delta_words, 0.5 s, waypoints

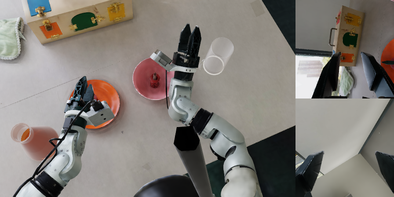R 109 708 400, 15 -52 84, 18 -83 -54, 82. L -156 765 275, 13 24 96, 24 93 -27, 34. Camera 925, 0 96 30, 100 0 0

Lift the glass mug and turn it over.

R right 43 down 5 away 6 tipnear 11 cw 19 tipleft 44 open 1 L right 8 up 6 away 10 tipnear 10 ccw 9 tipright 37 open 1
